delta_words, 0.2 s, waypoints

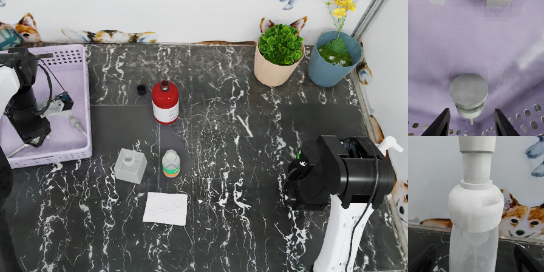R 471 803 351, 97 3 23, 23 0 -97, 92. L -380 816 406, -14 98 -13, 65 0 -76, 51. Camera 858, 6 89 46, 100 -7 0

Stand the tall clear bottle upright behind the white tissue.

R right 1 away 1 cw 1 open 1 L close 1
